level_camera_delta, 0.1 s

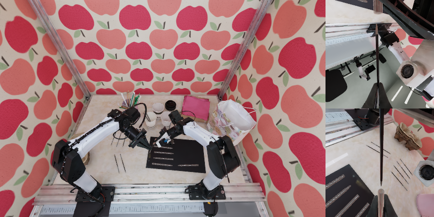R -32 746 348, -82 52 -26, -53 -51 67, 7. L -58 663 280, 75 46 -47, 66 -52 55, 2. Camera 890, 1 78 63, 100 -1 0

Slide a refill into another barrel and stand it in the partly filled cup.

R498494493499500499493 L500500500500500500498
